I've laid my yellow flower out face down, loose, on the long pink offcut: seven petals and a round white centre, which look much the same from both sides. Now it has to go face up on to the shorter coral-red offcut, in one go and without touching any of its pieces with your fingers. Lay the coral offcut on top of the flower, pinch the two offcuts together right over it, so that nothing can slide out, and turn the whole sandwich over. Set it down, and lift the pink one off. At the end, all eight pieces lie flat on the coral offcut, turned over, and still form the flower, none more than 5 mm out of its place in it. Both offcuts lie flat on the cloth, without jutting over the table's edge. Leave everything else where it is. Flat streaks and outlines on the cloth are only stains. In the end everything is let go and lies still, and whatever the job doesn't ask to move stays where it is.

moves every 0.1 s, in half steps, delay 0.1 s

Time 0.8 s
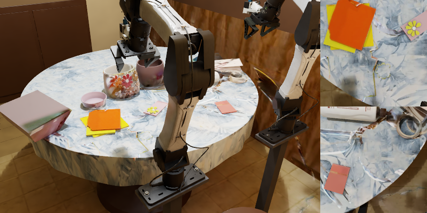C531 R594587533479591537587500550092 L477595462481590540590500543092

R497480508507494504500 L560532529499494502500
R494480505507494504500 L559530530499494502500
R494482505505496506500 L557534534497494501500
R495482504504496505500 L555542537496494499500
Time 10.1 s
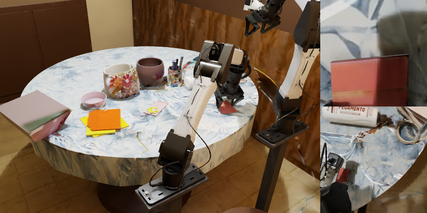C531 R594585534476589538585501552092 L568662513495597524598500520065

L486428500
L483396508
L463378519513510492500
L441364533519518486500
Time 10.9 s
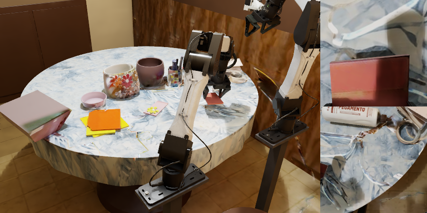C531 R594585534476589538585501552092 L548649509495598519599503510065

L419454505511534495500
L419448508513534495500
L449442514516528494500
L449442514516528494500
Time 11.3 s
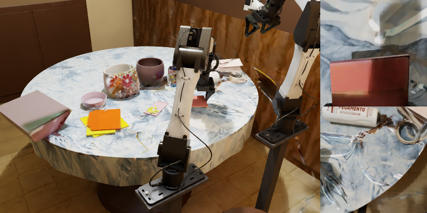C531 R594585534476589538585501552092 L534650507498599517600502498065

L441446513516530494500
L426448510516532494500
L442448514516524494500
L444448515518526495500
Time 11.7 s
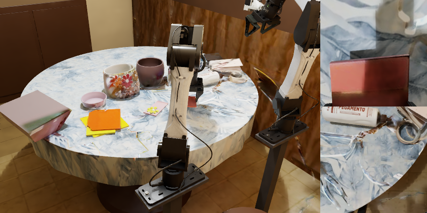C531 R594585534476589538585501552092 L522650506502599516599500488065

L441450513518528495500
L428450509516532494500
L444448515517524497500
L444454515518526498500
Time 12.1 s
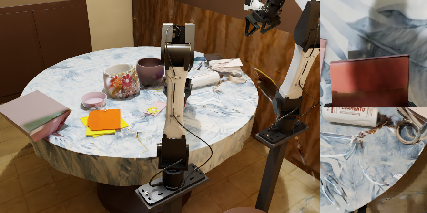C531 R594585534476589538585501552092 L511650506505599515597498478065

L441460513517530497500
L430466511518532495500
L442462514518524498500
L452468513518524498500
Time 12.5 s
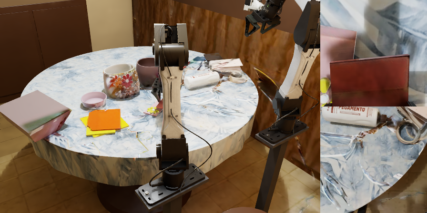C531 R594585534476589538585501552092 L501652504508599514595497468065

L460470516518524498500
L463474516517524497500
L459476514516520498500
L468478515516518498500
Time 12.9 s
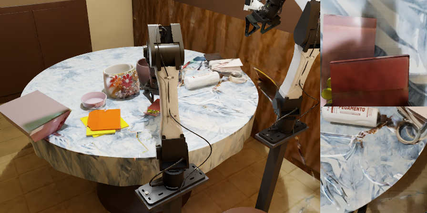C531 R594585534476589538585501552092 L495653504511598516591497459065

L478480514513514499500
L481480514511512498500
L482484516511510498500
L480486515511508498500
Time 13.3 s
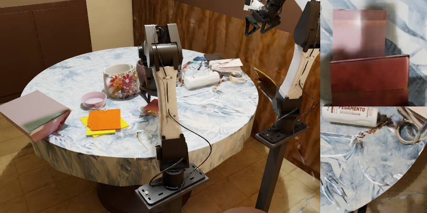C531 R594585534476589538585501552092 L492653504512598516589497454065

L480488515510508500500
L480492515508508498500
L483492515508508498500
L487492515508506498500
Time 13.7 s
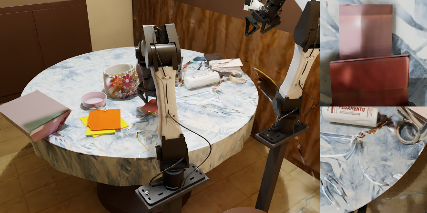C531 R594585534476589538585501552092 L489654504512598516588497452065

L492486519508504498500
L495484518509504497500
L495484518509502497500
L495484518511502498500
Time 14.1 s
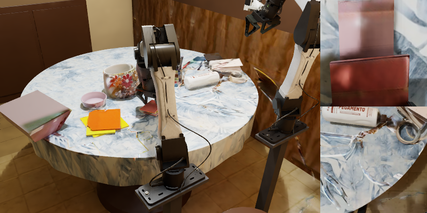C531 R594585534476589538585501552092 L489654504513598516587496450065

L495484518510500500500
L497486512507500500500
L498486511
L496486509
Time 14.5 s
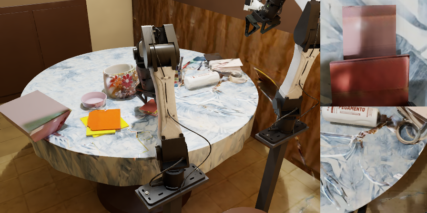C531 R594585534476589538585501552092 L489654505514597518587497450065

L496488509
L497488508
L498488506
L499490504
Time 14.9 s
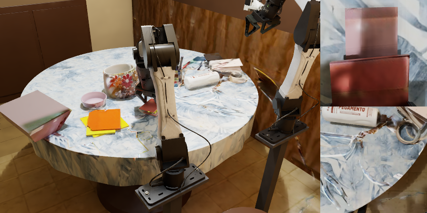C531 R594585534476589538585501552092 L489653505514597519587497450065

L499490504
L499492502
L499494502
L500494500
L500494500
L500494500
L500494500
L500494500
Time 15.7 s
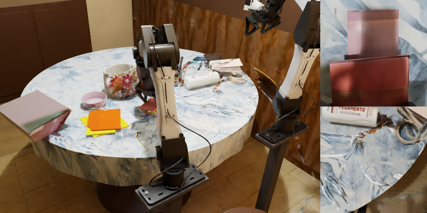C531 R594585534476589538585501552092 L488653506514597520587498450065

hold
hold
hold
hold
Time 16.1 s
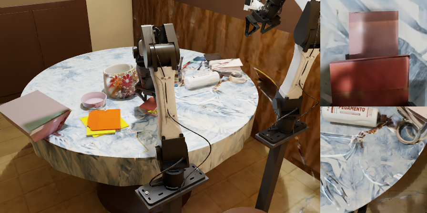C531 R594585534476589538585501552092 L488652506514597520587498450065

L503512502493502503500
L507522504492502504500
L507526504489502505500
L506542499488500504500
L508552496488502504500
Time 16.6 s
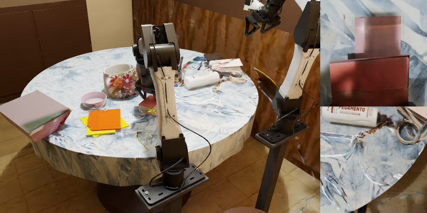C531 R594585534476589538585501552092 L488650508512597522587500450065

L509560494486502503500
L510558492486502503500
L510560490484500502500
L510560490486500503500
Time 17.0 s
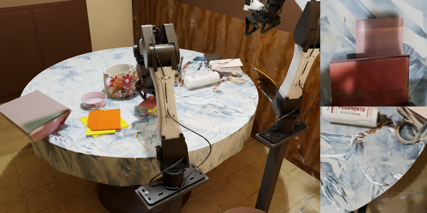C531 R594585534476589538585501552092 L488651509512597521586500450065

L508558488486500503500
L508558484484500502500
L510558482483500500500
L510556482484500502500
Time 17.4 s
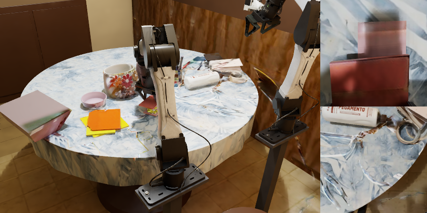C531 R594585534476589538585501552092 L488652509511597522587501450065

L510554482484500502500
L510552482484500502500
L511552481484500502500
L508546484487500501500
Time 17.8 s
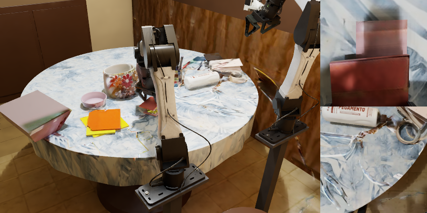C531 R594585534476589538585501552092 L489655509511598519586500450065

L505530486490500500500
L501514491
L502506494
L501502496
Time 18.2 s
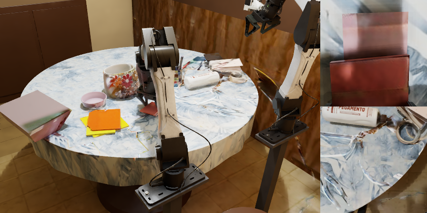C531 R594585534476589538585501552092 L489659508510598516587499450065

L501502496
L502502497
L502502497
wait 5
L504500498
L506500499
L506500499
L506500499
L506500499
hold
hold
hold
hold
L501500498501500498528
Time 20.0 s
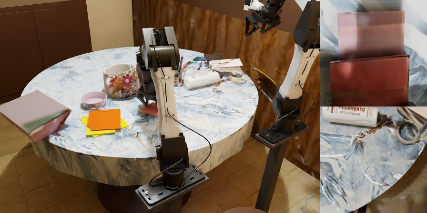C531 R594585534476589538585501552092 L490659507511598515587498450065

L501500498501500498528
L499494504503500499515
L496488509
L496488509
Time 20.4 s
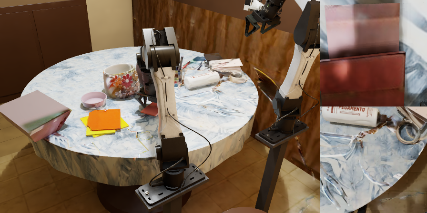C531 R594585534476589538585501552092 L490660505511599513586497450092

L496488509
L504486522503500502500
L512482535501500503500
L522484553498500503500
L527498557494500505500
L522512546491498506500
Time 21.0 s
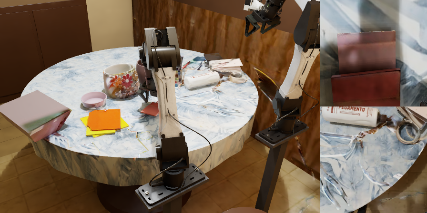C531 R594585534476589538585501552092 L494656512511598513586497448092

L515516539492496509500
L508514534494496508500
L504512529494496508500
L503514521494498505500
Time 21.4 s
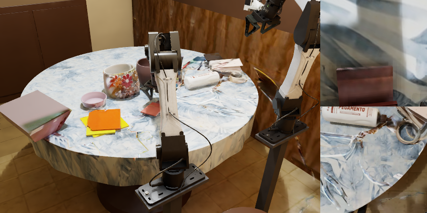C531 R594585534476589538585501552092 L497657518509599510586497449092

L500514517496498507500
L498518513497498505500
L499522509497498505500
L498524506497498505500
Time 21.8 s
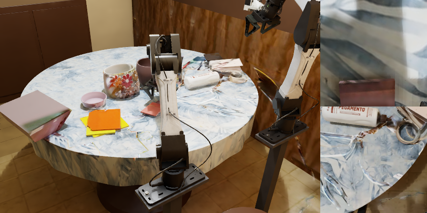C531 R594585534476589538585501552092 L498658520509599509586497449092

L497524505
L496520507
L495518504
L495516504
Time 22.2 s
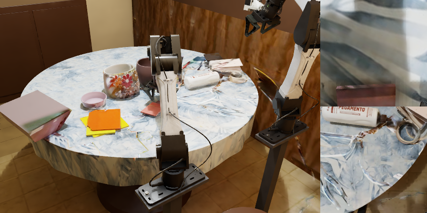C531 R594585534476589538585501552092 L498660520508599509586497450092

L495516504
L494516501
L494516501
L496512502
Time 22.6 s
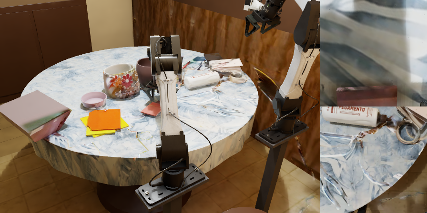C531 R594585534476589538585501552092 L498661520507599508587498450092

L498504503
L498504503
hold
hold
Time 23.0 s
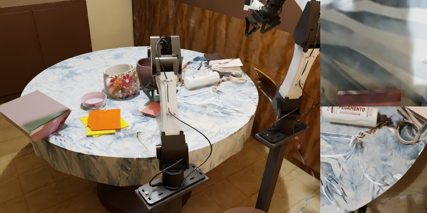C531 R594585534476589538585501552092 L498661520506599508587499450092

hold
hold
L500502500498500499460
L501502498498500499460
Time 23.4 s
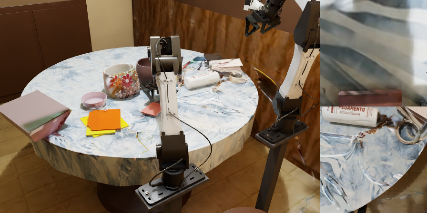C531 R594585534476589538585501552092 L498661521506599509587499450071

L501502496498500499478
L501502496498500499495
L502502494498500499495
L501502496498500499495
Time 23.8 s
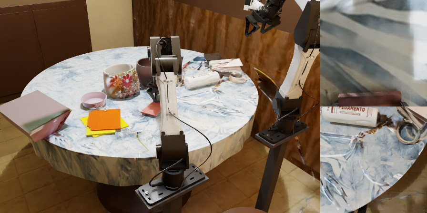C531 R594585534476589538585501552092 L497661521506599509587499450053

L501498496498500499506
L501496496
L501486496
L501476498
L500452500
L500428507
L495410514510500500500
L490402510512498501500
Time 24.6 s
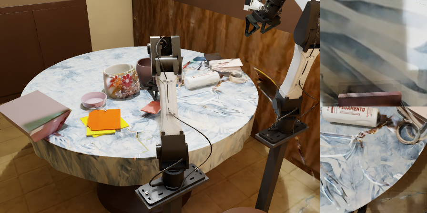C531 R594585534476589538585501552092 L498656518506600504587496450053

L484414502512484501500
L481422499514472500500
R487506491498500506492 L473422489514458500500
R475512480495502511492 L464420475513450502500
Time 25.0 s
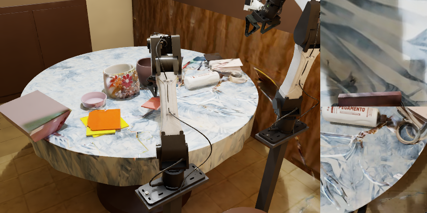C531 R594585534476589539585501552088 L498652516506600502591495458053

R454520464491506520500 L457422471515448503500
R433524452489506531500 L457430474514450505500
R434522455488508533500 L464438475511456505500
R432522451484510535500 L464442478511458505500
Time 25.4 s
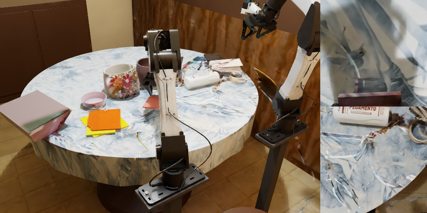C531 R587589529468587537586510551085 L494648511505600504598496480053

R427526451483510536500 L464444475511458505500
R427528448483510536500 L461440476513460506500
R426526445481510538500 L461438476513460506500
R426526442479512539500 L461438476513460506500
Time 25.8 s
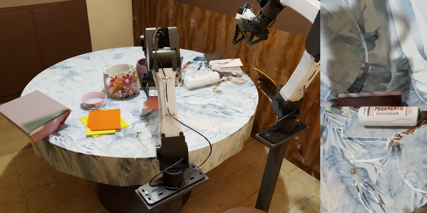C531 R576593522455582535584525548085 L491646507504600505600496498053

R429528445478512536500 L462442474512460508500
R430530443475512536500 L462444474512458508500
R430532443474512535500 L460444473512458508500
R434530443473512533500 L462444474512460508500
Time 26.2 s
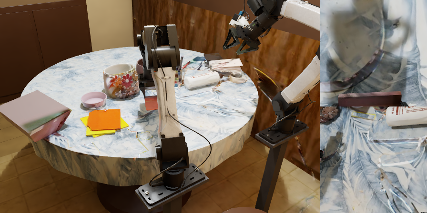C531 R564597514442575532579543544085 L488644503502600505599497517053

R434532443473512533500 L460444473512460508500
R434534443473512533500 L460446473512458508500
R441534445473512530500 L460448473512460508500
R442538446471514529500 L461448471512460508500
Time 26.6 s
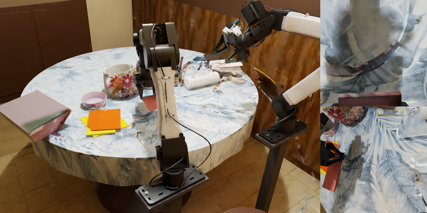C531 R552601505428564528569560540085 L484642499500600505594498535053

R442538451474516528500 L463448470512458508500
R448542455474518524500 L464448471512460508500
R450544459473520523500 L461448471512460508500
R448544462475520522500 L461450469509458508500
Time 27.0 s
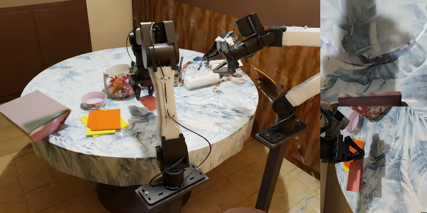C531 R541605496418552524557575533085 L481640495498600505586499551053

R451544465477520520500 L463452470509460508500
R452546467477520520500 L463452465509460508500
R448552470477520520500 L464452464509460508500
R451556472477520516500 L464450464507460507500
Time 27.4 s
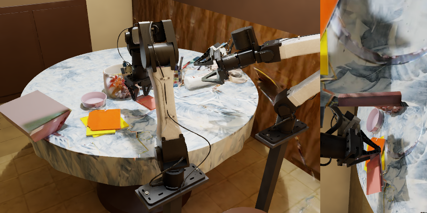C531 R530607488410537522542587526085 L477639492496600505575499566053

R453560470477520516500 L464452464507460507500
R450556471479522517500 L465454462507458507500
R451558472480520515500 L465454462508460510500
R452560475481520514500 L466454460508460510500
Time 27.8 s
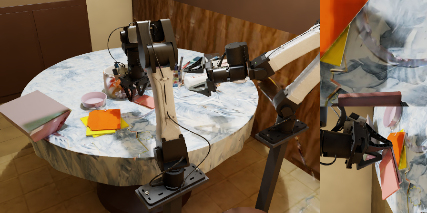C531 R519612480406525522528595516085 L474637488495600504561500579053

R450560474482520516500 L466454460506460509500
R452560475483518515500 L466456460506462509500
R460562480483518510500 L470458465506466509500
R467550485487516508500 L474460470506472509500
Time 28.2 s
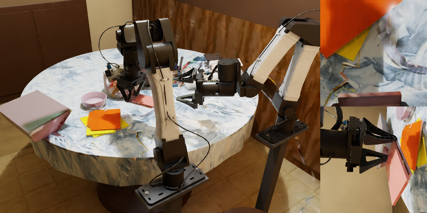C531 R509618473404513525515599507085 L471635484494600502546501589053

R469536489490514508500 L479460474507478507500
R468520490492512509500 L481462475507482507500
R470512491493512510500 L482462476507484507500
R477508494494510508500 L486464478506488509500
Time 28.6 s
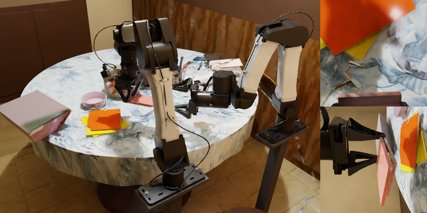C531 R505622470405509528510599502085 L469634483493600502539501592053

R481510497496508507500 L487464479506490509500
R482508498497506505500 L486466478506490509500
R480510494497506505500 L485464480506490509500
R480510491497506505500 L485464480506490509500
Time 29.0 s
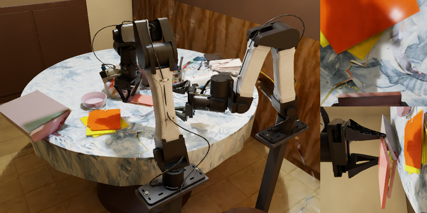C531 R503623469405506530506600500085 L469634482493600501536501593053

R480512491497506505500 L485464480506490509500
R483510496498504503500 L486464481507492507500
R488508499 L486464481507494507500
R493506500 L488464482506494509500
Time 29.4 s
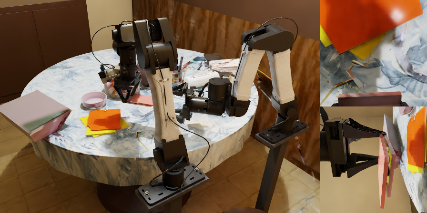C531 R501624468405504531504600499085 L468634482493600501533501594053

R493504500 L490466483506496509500
R493506500 L490466483506496509500
R496504499 L490466483507496507500
L489470488505496506500
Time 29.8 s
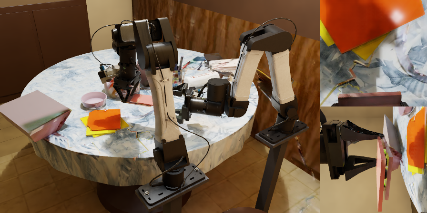C531 R500624468405504532504600499085 L468632481492600502532500595053

L493482493504498505500
L497496498
hold
hold
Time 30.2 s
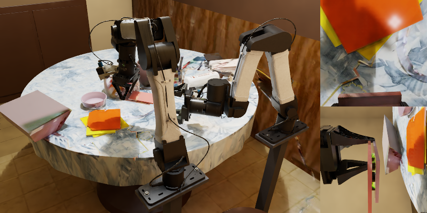C531 R500624468405504532504600499085 L467629480489599504531500595053

hold
R485500504
R469500510
R447502517
R439506522
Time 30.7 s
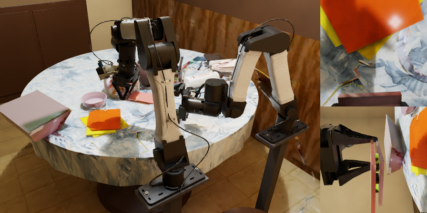C531 R495623468406503533503600499085 L467629480489599503531500595053

R455506520
R461504515
R463506511
R462506513
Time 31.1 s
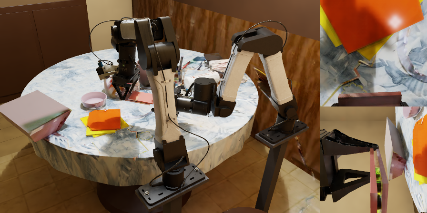C531 R488623471406503534502600499085 L467629480489599503531500595053

R469508510
R477506509
R481506507
R482508509
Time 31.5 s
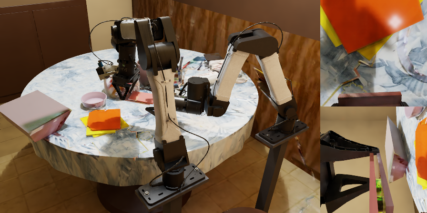C531 R484623472406503533502600499085 L467629480489599503531500595053

R482508509
R482508509
R484508509
R487508508
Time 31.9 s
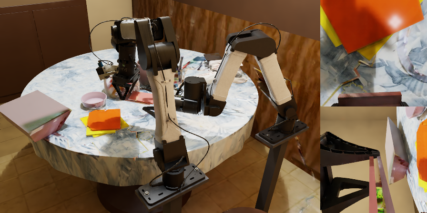C531 R481623473406503533502600499085 L467629480489599503531500595053

R491510506501496496460
R494508505501498496460
R497506505499498497460
R497506505499498497460
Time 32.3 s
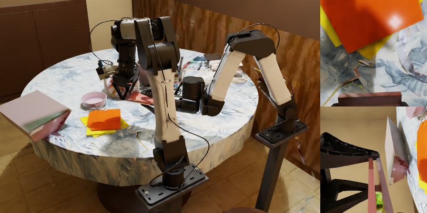C531 R480624473406503533503600499033 L467629480489599503531500595053

R497508505499498497467
R498500503500498500488
R498500503503498499488
R499500504503498499488
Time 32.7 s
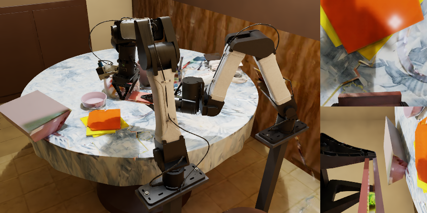C531 R480624473406504533503600498013 L467629480489599503531500595053

R498500503
hold
hold
hold
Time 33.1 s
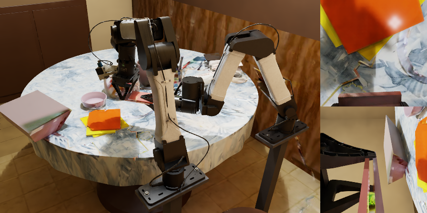C531 R480624474405504532503600498013 L466629480489599504530500595053

hold
L500500500500502500540
L500500500500502500540
L501500498500500500520
